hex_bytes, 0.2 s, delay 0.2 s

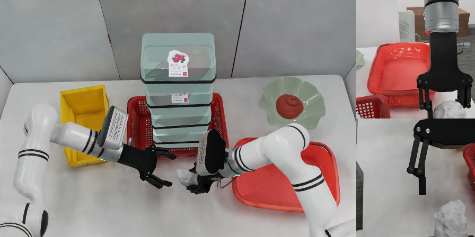R 34 841 299, -53 85 7, 14 0 99, 40. L -30 802 312, 84 53 -12, -14 -1 -99, 62. Camera 967, -1 87 50, 100 1 0

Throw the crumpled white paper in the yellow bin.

8068008008008008008837FB8058587F77F7801000
